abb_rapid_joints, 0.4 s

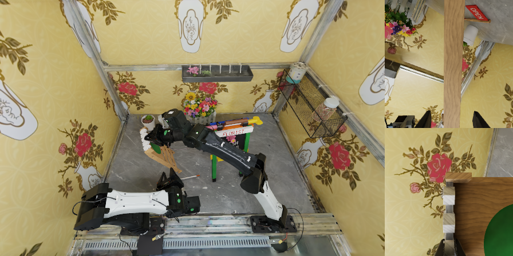R joints 58 128 138 -34 -18 70, 276 259 340, 18 90 -39, 12 -42 -90, 10. L joints -82 71 43 -74 -76 49, 182 180 201, 95 21 -24, -30 85 -44, 43. Camera -140 64 889, 65 0 -76, -1 -100 -1
T_ROB_R: MoveAbsJ [57.7,128.2,138.2,-33.9,-17.5,69.8], vmax, fine, tool0;
T_ROB_R: g_MoveTo 9.9;
T_ROB_L: MoveAbsJ [-81.9,71.1,42.6,-73.7,-76.5,49.5], vmax, fine, tool0;
T_ROB_L: g_MoveTo 42.8;

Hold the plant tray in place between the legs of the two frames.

T_ROB_R: MoveAbsJ [57.6,127.8,137.7,-33.6,-17.8,69.8], vmax, fine, tool0;
T_ROB_R: g_MoveTo 0.0;
T_ROB_L: MoveAbsJ [-81.9,70.9,43.4,-77.5,-77.4,47.6], vmax, fine, tool0;
T_ROB_L: g_MoveTo 43.6;
